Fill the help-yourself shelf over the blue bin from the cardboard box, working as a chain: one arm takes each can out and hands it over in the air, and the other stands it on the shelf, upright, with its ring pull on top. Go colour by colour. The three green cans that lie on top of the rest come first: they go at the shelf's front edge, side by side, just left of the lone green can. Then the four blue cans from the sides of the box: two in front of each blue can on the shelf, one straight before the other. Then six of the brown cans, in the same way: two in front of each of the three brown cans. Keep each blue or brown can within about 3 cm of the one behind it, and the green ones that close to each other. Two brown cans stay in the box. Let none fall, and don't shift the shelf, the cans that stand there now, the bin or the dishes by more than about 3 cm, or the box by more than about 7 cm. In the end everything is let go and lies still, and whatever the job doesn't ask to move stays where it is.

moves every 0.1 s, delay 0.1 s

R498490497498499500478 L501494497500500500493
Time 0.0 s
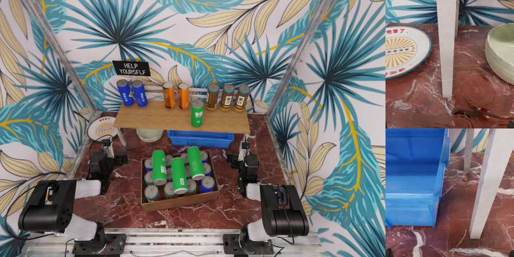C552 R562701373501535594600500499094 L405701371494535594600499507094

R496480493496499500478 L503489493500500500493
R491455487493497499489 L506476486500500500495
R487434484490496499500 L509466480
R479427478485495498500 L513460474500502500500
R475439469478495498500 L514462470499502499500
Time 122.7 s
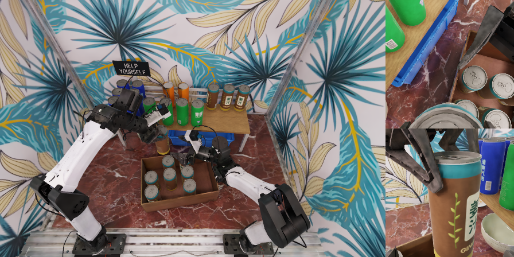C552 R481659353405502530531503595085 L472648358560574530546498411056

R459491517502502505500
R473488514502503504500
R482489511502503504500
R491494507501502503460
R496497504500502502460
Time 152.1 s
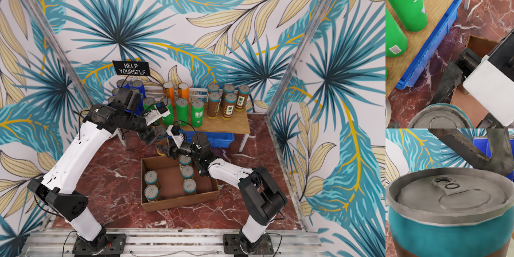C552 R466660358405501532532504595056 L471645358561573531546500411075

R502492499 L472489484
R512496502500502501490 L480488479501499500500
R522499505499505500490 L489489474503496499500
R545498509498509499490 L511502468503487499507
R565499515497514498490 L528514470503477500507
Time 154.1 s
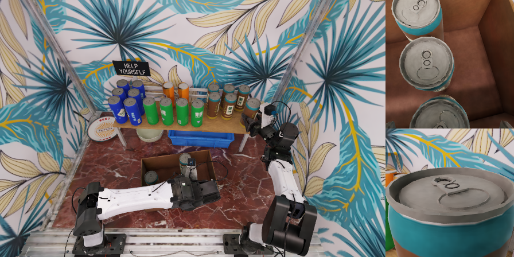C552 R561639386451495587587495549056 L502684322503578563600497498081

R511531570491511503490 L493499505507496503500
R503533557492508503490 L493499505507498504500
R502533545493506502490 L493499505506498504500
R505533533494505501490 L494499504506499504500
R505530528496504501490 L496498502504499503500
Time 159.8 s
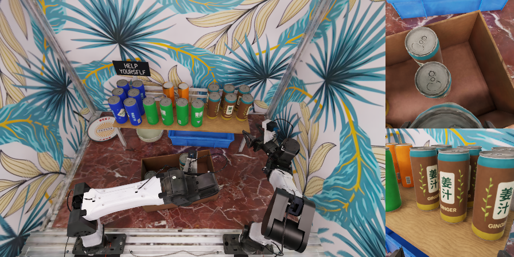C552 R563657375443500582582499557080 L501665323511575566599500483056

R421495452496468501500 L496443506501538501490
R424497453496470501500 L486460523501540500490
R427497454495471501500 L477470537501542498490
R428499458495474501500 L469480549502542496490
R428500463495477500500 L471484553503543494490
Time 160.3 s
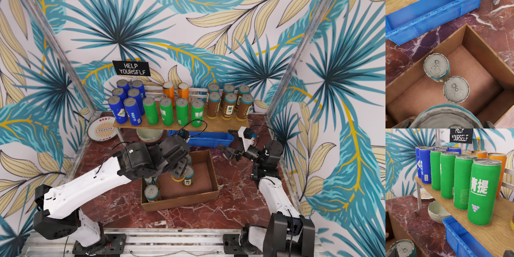C552 R531653357414499552552497586085 L488650334530579554586503449056

R432504475495483500500 L481487550504546491490
R438506487495490500500 L487487549505547489490
R443506502496498499500 L498485540507543489490
R445505513497503499500 L507484530507538488490
R455499518500505499500 L517484511507530489490
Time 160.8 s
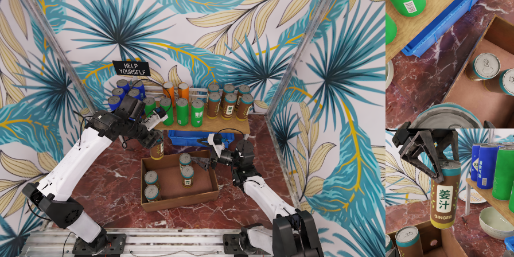C552 R501656346404501527527503596085 L466651357544581538565500424056

R465494520502507500500 L522482499506523489490
R483489517504507501500 L522482496506516489490
R494487513505506501500 L521482499505511489490
R500485509505504501500 L520483502505509489490
R500485506505503501500 L519483503505508489490
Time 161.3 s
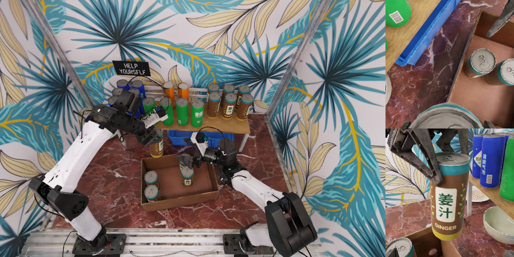C552 R489659349405504530530505595085 L467651357551581530552499414056

R500485505504502501500 L518484504505507490490
R500486504504501501500 L515487504504505491490
R500488503503501501500 L512490505503503493490
R500494501 L508494504502502495490
R501498500 L504497502
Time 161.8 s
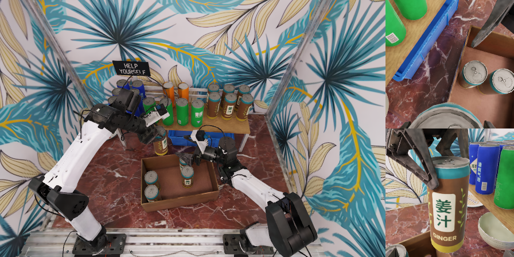C552 R489656351405502532532502595085 L471647358559575529546498411056

L502499501
hold
R500498499
L499502499
L499502499
L499502499
L499502499
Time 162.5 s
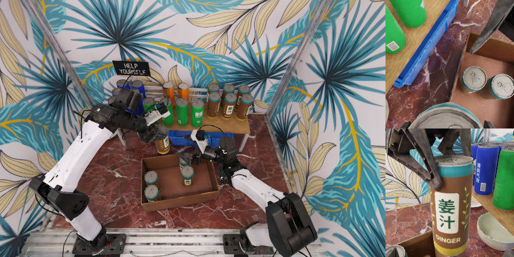C552 R489656351405502532532501595085 L471647358561574530545499411056

L498502499
L499502499
L499502499
L499502499
hold
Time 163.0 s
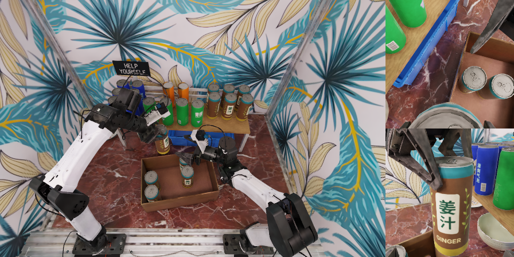C552 R489655350405502532532501595085 L471647358561574530545498411056

hold
hold
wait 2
R490502503
R480505507500500501500
R462508514499500502500
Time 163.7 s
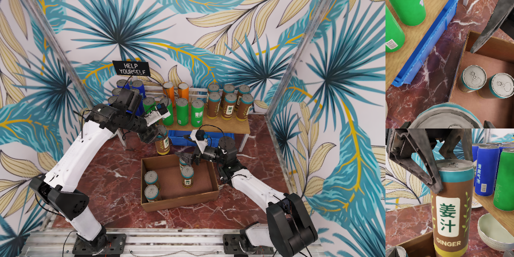C552 R487654350405501531531501595085 L471648358561574529546498411056

R451513522
R452510524498502502500
R459503523500503502500
R473498519501504502500
R482499515501503502500
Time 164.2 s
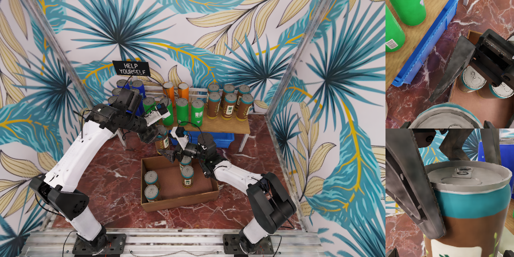C552 R469658355405502530530503595085 L471648358560574529546498411056

R491503510500502502460
R496506508499502501460
R498506505499501501477
R497505503499500501488 L500498500
R497506503499500501488 L500498500
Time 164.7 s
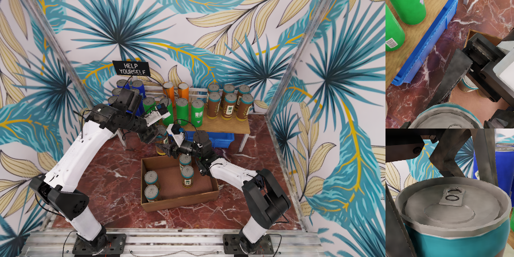C552 R467657358405501532532502595056 L471648358560574529546498411056

R497505503499500501488
R498505502 L500498500
R499505502 L501498500
R499505501 L501497499
R500505501 L501497499
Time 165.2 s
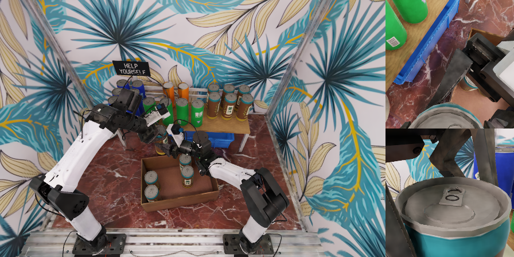C552 R466657358405499532532502595056 L471648358559575530546499411056

R500504501 L502497499500501499520
R500504501 L502497499500501499520
R501503501 L501498499500501499515
R502490498504500501490 L498505499
R503479496507499504490 L497512499496499503500
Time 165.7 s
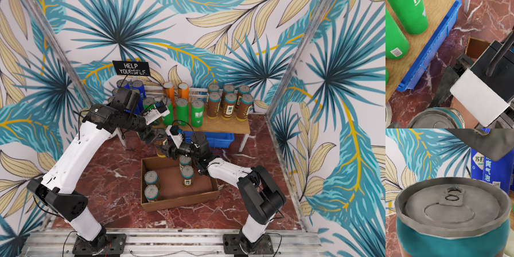C552 R465663359406506533533508594056 L472644358563571532545500411074

R502479496507499504490 L497513500496499504500
R502479496507499504490 L497513500496499504500
R502480496507499504490 L497512500496499504500
R502482496506499503490 L488507497497499503500
R502487497505499502490 L480501493498499503500
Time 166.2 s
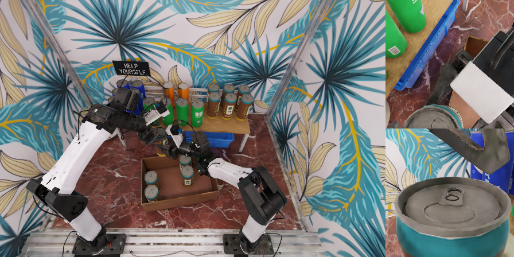C552 R466661359406504533533506594056 L472645358562572531545499411074

R501492498503499501490 L470494487498499503500
R501492498503499501490 L460488480
R512494504501503501490 L467484476500499501500
R522498509499507499490 L478484474502499499500
R545498518498515498490 L507501475502492498508
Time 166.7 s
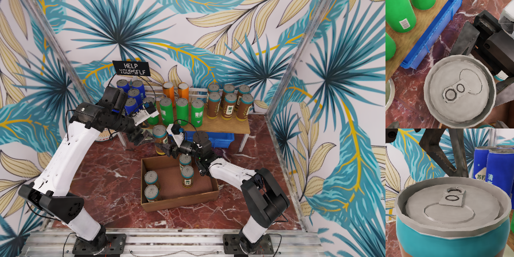C552 R467656358405499532532502595056 L460643355558575531550498413074

R564495527497522498490 L529522477501485499508
R576495533496527498490 L549538484501475499500
R580498536494529497490 L555538496504467499500
R580504536492529496490 L555536506507459497500
R579510536490529496490 L554533510509455496500
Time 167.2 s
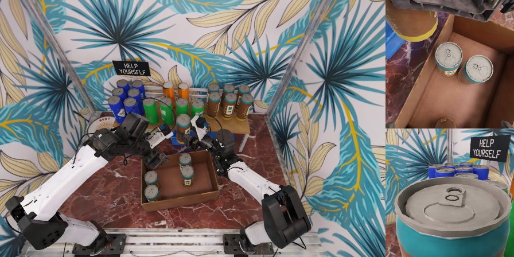C552 R493645367417493556556497583056 L476658339550579535560497420082

R578514540489530496490 L550534512509453495500
R578517543488531497490 L547539513508454495500
R562523552488530498490 L530541515507460496500
R548524560490529499490 L515538515507467496500
R523525556492521499490 L502530515507474496500
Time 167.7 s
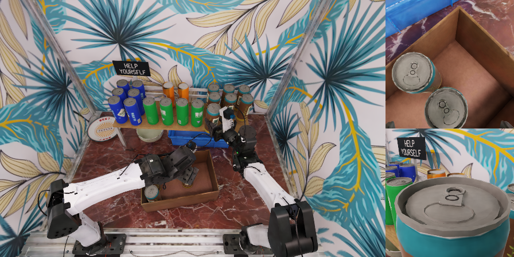C552 R523643381444496583583498556056 L498676335530579554587501450082

R508531549493514499490 L497525514506480496500
R501531538495509499490 L497516512506487497500
R496524531498506500490 L498509508505492498500
R496510523501504500490 L499503507504494499500
R498500516503503501490 L498502506504496500500
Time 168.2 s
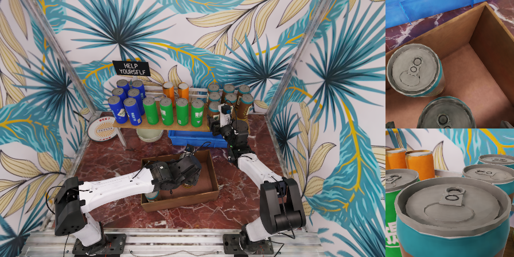C552 R525655394455505589589501545056 L498683338523576561594499466082

R500494512503503501490 L498503505503497501500
R500494511503503501490 L498503505503497502500
R500498511 L497504504503498502500
R500500511 L497504502502498502500
R500502509 L498502501
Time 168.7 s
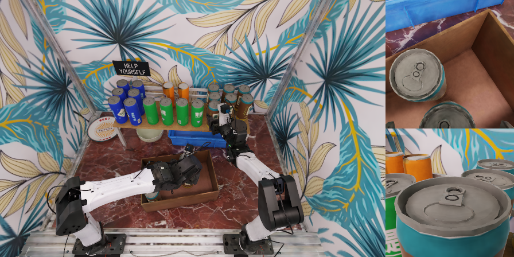C552 R525654396456502590590500544056 L498684339521575563595500469082

R500504506
R500504503
hold
hold
hold
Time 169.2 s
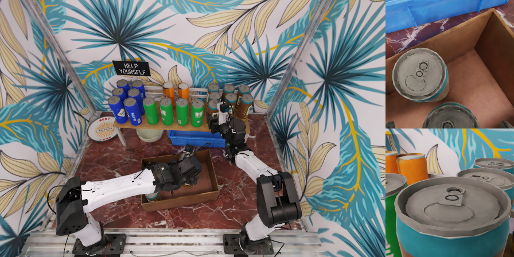C552 R525655398458502591591500542056 L497684339520574564595501469082

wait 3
L504504502500500498500
L508509503501501497500
L508514503501501497500
L505519502
L502519500
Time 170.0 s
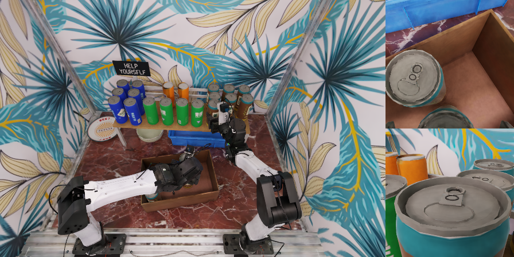C552 R525654398458502591591500542056 L499686340521573565595499470082

L500517499499501500500
L499515499
L498515498499501501500
L498512498
L499508499
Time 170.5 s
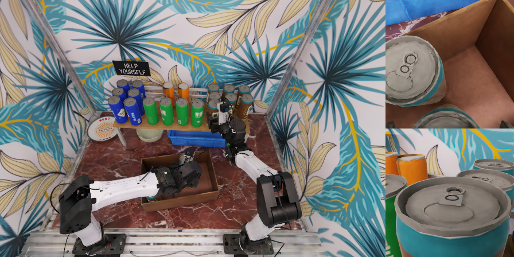C552 R525654398458502591591500542056 L498692340521574565595500470082

R501505498 L500504500
R501510495 L500503499
R501514496 L499503499
R501519496 L499503499
R501521496 L499503499499501501462
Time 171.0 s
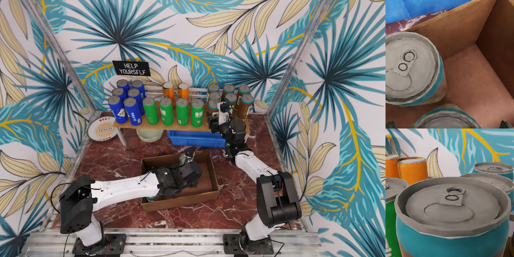C552 R525654398458500591591499542056 L498693340521574564595500470082

R501519496497500500490 L499502499499500501462
R501515496497500500490 L500501499499500500480
R501512496 L499502500499500501489
R501513496 L499502500499500501489
R501513496 L500501499499500501489
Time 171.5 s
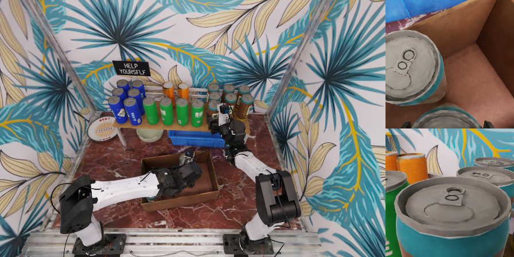C552 R525656398458500591591500542056 L498693340521574564595500469056

R501511496
R501507497
R501507498 L500479500
R501507499 L499456500
R501507499497500499514 L499457500
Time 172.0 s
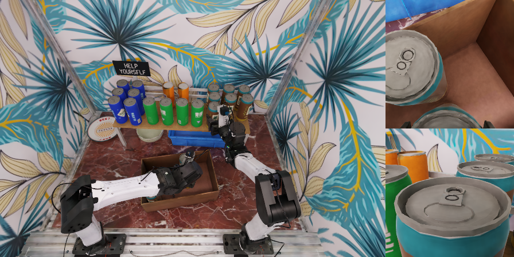C552 R525657397458500591591500542056 L498692339518577562595502469056

R501507499497500499513 L500461502503500497490
R501507499497500499510 L500473503504499495490
R501509499496500499500 L500477504504499495490
R501509499496500499500 L502475505505499494490
R500509499496500499500 L504474506506499493490
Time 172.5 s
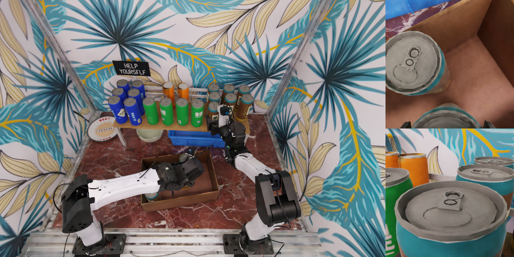C552 R525656397458499591591499542068 L497689338517579559595504468056

R500509500496500499500 L504474506506499493490
R500508500497500499500 L504475506506498493490
R505506489 L504478506506499494490
R510503478 L504484506505499496490
R517499461500498500500 L503479505503501498490
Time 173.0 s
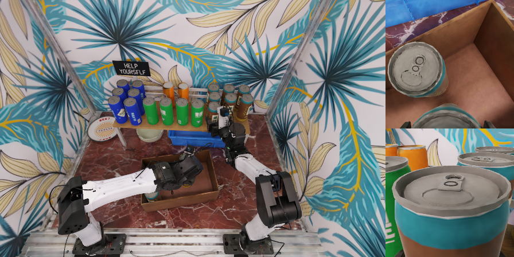C552 R525659395458503591591500542068 L498684338520576562595501468056

R522492452502497500500 L501473503501504500490
R511489442502485500500 L500452501500511501490
R496488437501473500500 L498439498499516502490
R477492439500462500518 L494431496498525503490
R464499440498457499518 L492431494497532504490
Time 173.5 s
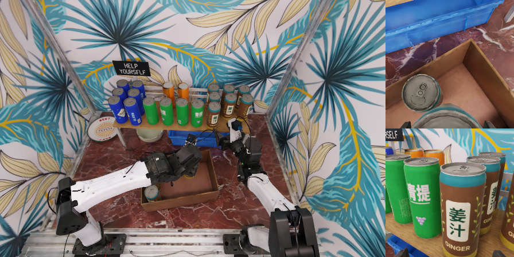C552 R532653371444498583583499556076 L500661342531571564591498459056

R454505442496453499509 L474453504496539506490
R452506441495453499500 L459476514495543508490
R443506451496459499500 L445502524495544509490
R434506460496465499500 L445513527495545507490
R428507478497476499500 L464514516495543503490
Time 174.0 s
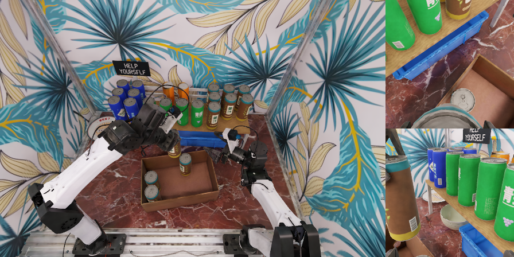C552 R513653350410500543543499590085 L477645357544573551573503432056

R431507498498487499500 L483510507495540499490
R445504512500497500500 L507511496494532496490
R457500519502503500500 L519514488493525495490
R477494519504505501500 L521515486492518495490
R490491517504505501500 L518513488492513495490
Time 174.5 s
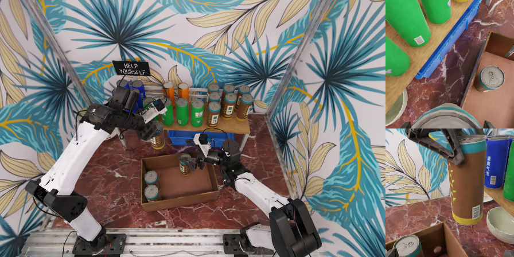C552 R491658346404504528528505596085 L467644361553575540554507416056

R497490513505504501500 L517512491492510495490
R497492511504503501500 L516512493492509495490
R497492509504502501500 L515511494493507495490
R497492508504501501500 L512507494494505495490
R497494506503500501500 L508502494496504496490
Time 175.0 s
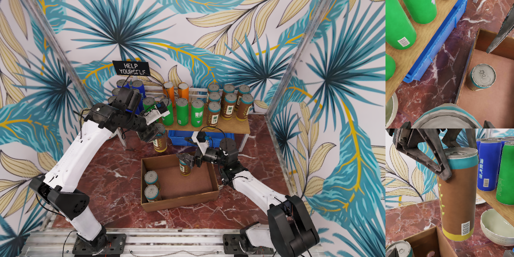C552 R490657349405503532532503595085 L470647360557575534548502413056

R498497504 L506500495497503497490
R499499502 L504501497498502498490
L502502498
hold
hold
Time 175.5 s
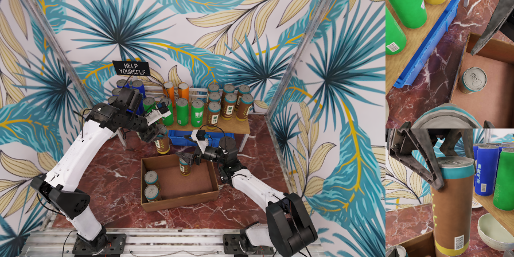C552 R490655351405501532532501595085 L472647359561574530546498411056

hold
L499502500
hold
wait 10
R489503503
R479506507499500501500
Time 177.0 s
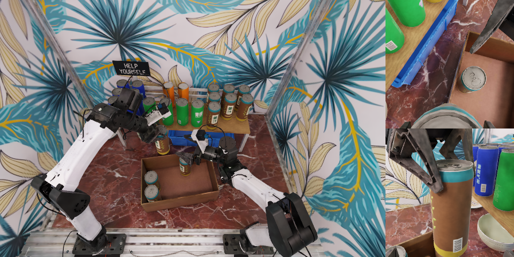C552 R489655351405501532532501595085 L472647358560574529545498411056

R462507512
R452507517500502503500
R454500519501503503500
R460495519501504503500
R474491516502504503500
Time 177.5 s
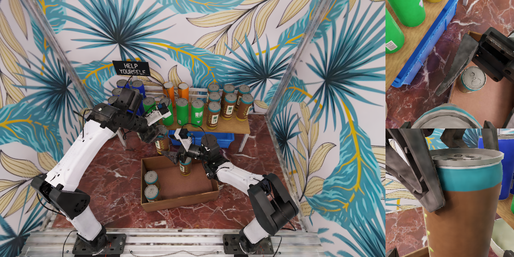C552 R472660355404503529529503596085 L472647358560574529545498411056

R482490512502504503500
R492495506500503502460
R496497503500502502460
R499498501500502502477
R499497501500501502488
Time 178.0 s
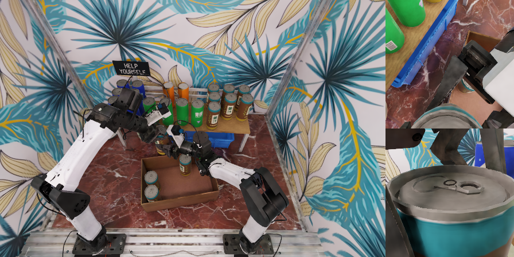C552 R466659358405501531531502595056 L472647358560574529545498411056

R499497501500501502488
R499497501500501501488
R500497501
R500497501
R500498501
R500497501
R500498501 L500499500500500500520
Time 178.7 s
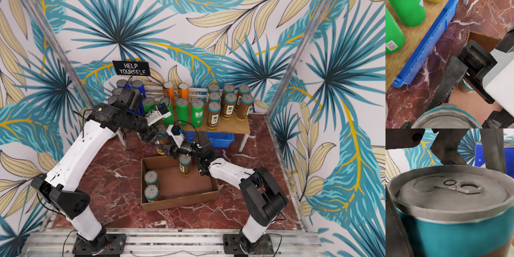C552 R466659358405501531531501595056 L472647359560574529545498411056

R500497501 L500499500500500500520
R500497500 L499499499500500500515
R501492498502499502490 L498504497
R501488497504499503490 L498506497497500502500
R501488497504499502490 L498507497496500502500
